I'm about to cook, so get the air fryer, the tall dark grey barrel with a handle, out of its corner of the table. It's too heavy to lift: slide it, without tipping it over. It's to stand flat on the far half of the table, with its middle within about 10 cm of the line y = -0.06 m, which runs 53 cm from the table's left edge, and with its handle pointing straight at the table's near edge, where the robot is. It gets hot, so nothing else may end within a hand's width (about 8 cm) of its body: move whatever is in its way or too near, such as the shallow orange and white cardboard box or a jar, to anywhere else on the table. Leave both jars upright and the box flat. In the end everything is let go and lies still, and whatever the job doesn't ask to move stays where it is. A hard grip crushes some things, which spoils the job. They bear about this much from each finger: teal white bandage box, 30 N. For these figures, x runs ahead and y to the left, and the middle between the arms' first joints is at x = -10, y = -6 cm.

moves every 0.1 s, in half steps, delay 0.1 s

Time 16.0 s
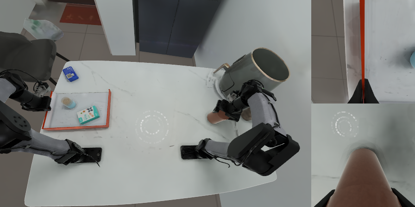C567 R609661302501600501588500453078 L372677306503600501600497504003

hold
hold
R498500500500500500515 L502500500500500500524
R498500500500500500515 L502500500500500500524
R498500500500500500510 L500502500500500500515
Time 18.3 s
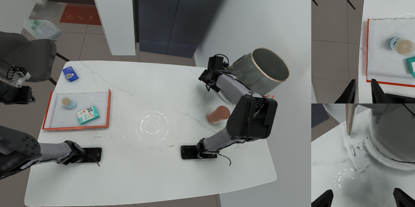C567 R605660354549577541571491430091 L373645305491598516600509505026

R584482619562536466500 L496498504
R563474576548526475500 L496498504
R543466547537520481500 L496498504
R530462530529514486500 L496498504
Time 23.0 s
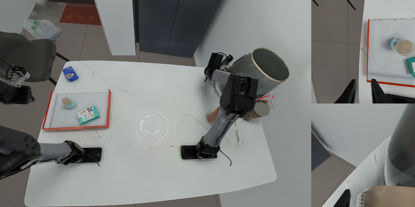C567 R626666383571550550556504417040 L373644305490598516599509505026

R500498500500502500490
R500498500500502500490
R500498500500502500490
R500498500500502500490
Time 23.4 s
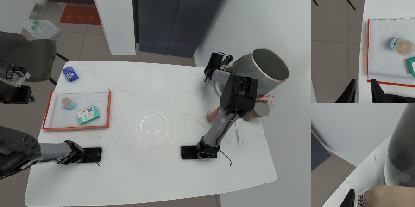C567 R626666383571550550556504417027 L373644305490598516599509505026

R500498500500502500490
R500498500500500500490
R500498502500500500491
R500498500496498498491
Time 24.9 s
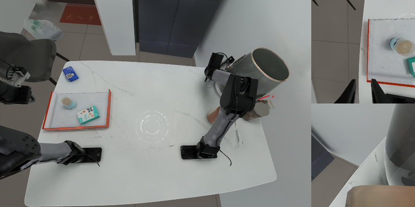C567 R626666383571550550550515415014 L373644305490598516599509505026

R427298605559472482492
R414268618565468480495
R402262617565466478490
R390256616565462476490
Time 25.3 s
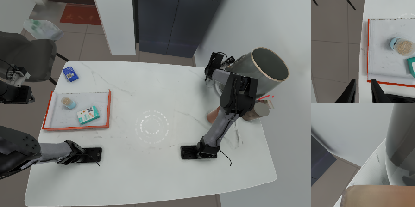C567 R626666384570550551549518415012 L373644305490598516599509505026

R385266606561458476490
R380276598559454476490
R376282589558446474490
R371288581556440472490
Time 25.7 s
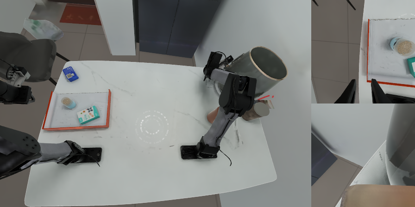C567 R624666385570549552551518416012 L373644305490598516599509505026

R362288569556430470490
R356290564556424470490
R349290556558420468490
R349288550560418468490
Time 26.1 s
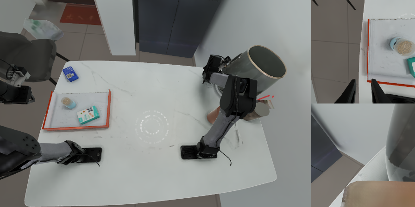C567 R620666384563547562562517424012 L373644305490598516599509505026

R348286542562416466490
R348284538564414464490
R348282532566414462490
R348280528568414461490
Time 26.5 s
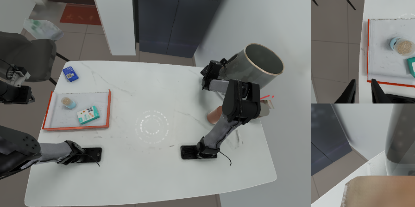C567 R612666380548546575578517439012 L373644305490598516599509505026

R347278522568418461490
R345278518570420461490
R343278517572422461490
R341276515572424461490
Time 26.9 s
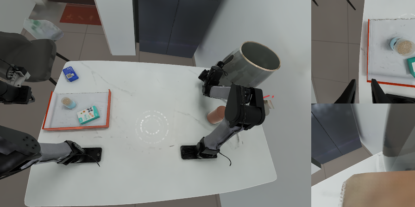C567 R605666376533545583588518456012 L373644305490598516599509505026

R340276513574428461490
R340276511576430463490
R340276511576434465490
R500500500500500500490
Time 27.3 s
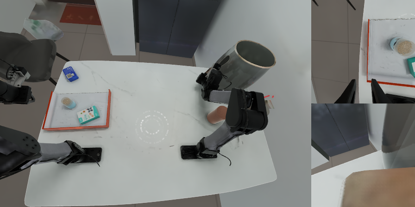C567 R599666372522545587593518467012 L373644305490598516599509505026

R500500500500500500490
R499496508
R499494508
R499494508
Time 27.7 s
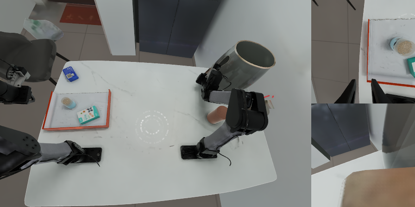C567 R598666372521544587593519468012 L373644305490598516599509505026

R476456526516490499505
R453418543528482498500
R436388554540474493500
R416356566549468487500
R406334568555466480500
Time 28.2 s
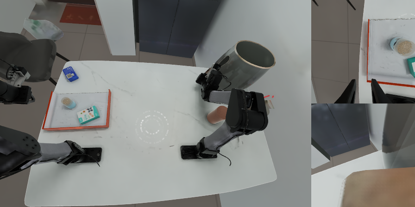C567 R598666372521544587593519468012 L373644305490598516599509505026

R395314571560462474500
R382302566564454472500
R370290563568448467500
R364290557568444467500
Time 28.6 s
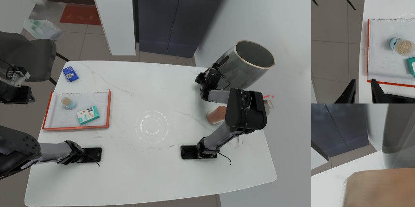C567 R597666373524545586592518466012 L373644305490598516599509505026

R359290550570440467500
R355290544570436469505
R350290538570432469500
R344290531570430471500
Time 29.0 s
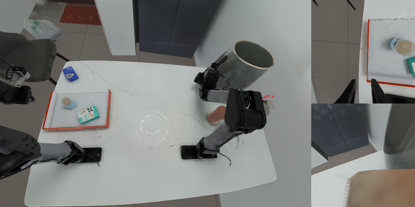C567 R596666373524544586593516466013 L373644305490598516599509505026

R333290525572426471500
R325290520572424473500
R321290518572422473500
R317290518572422475500
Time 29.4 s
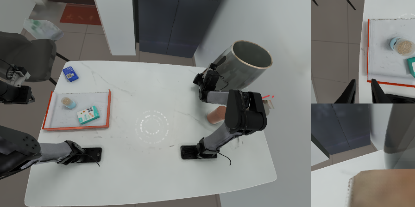C567 R593666371520544587595514471014 L373644305490598516599509505026

R315290516575422477505
R313288515575424479500
R310288513575424481500
R308286513577426485500
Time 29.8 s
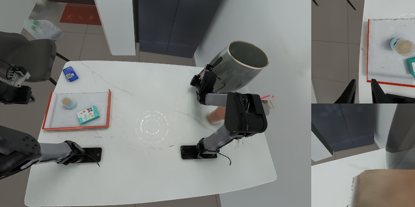C567 R588666369516544588596513476014 L373644305490598516599509505026

R308284513577428489500
R500500500500500500500
R500500500500500500500
R494496504
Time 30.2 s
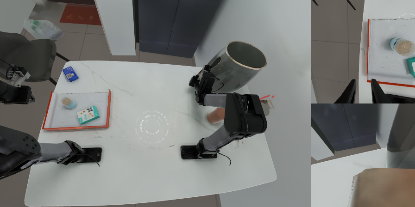C567 R585666368514544589597513478014 L373644305490598516599509505026

R488494505
R467452522518486501500
R444412538532478502500
R425376549544470501500
R408340558556464498500
R396316561564462496500
R382294564570456491500
R370280561575452489500
